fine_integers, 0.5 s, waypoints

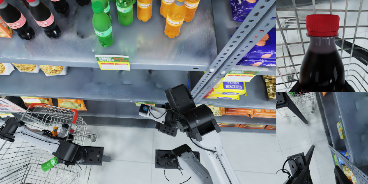R 131 -118 231, 16 36 -92, 96 -26 6, 43. L 89 439 -354, 6 -22 -97, -18 -96 21, 52. Camera -29 -44 910, 37 2 -93, 4 -100 0
13114,-11802,23113,-22960,-17794,-5159,4255,8922,43859,-35415,29101,-2562,1224,5243

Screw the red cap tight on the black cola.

13117,-11811,23105,-22974,-17792,-5154,4290,8807,44458,-36413,29522,-2603,1122,4000
